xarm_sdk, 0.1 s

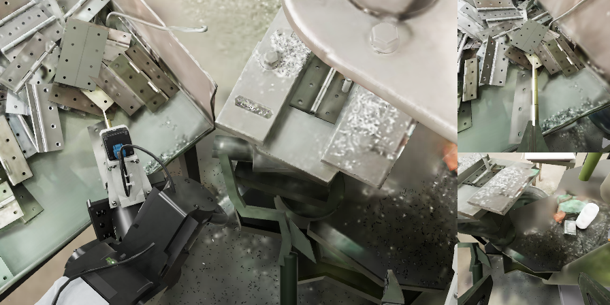R 187 -171 694, 83 3 -56, 4 -100 1, 92. L 292 207 591, 73 45 -50, 47 -88 -10, 2. Camera 62 27 1297, 37 6 -93, 16 -99 0
right.set_servo_cartesian([186.8, -171.2, 694.2, 178.5, -55.9, 3.7])
right.set_gripper_position(850)
left.set_servo_cartesian([291.9, 207.2, 590.9, -168.8, -59.0, 18.7])
left.set_gripper_position(16)

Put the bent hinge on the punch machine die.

right.set_servo_cartesian([186.9, -171.1, 694.5, 178.6, -56.0, 3.6])
left.set_servo_cartesian([278.8, 179.9, 668.5, -171.4, -61.8, 12.6])
left.set_gripper_position(0)
